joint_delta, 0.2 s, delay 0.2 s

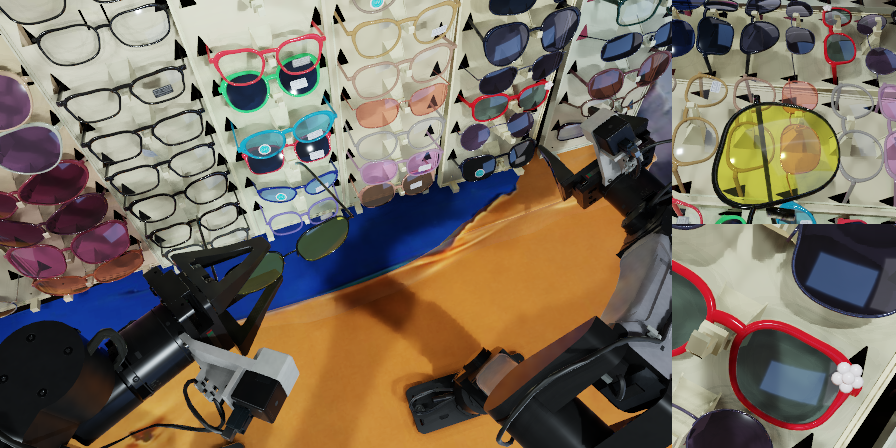R joints -63 75 50 -14 -68 -61, 286 -428 234, 96 18 -22, 25 -88 40, 77. L joints -35 44 58 -24 30 74, 179 10 373, 43 -89 -16, -39 -2 -92, 45. Camera 47 -21 801, 34 -10 -94, -28 -96 0

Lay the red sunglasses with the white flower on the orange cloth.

R564521519548580565501 L500500500500500500493
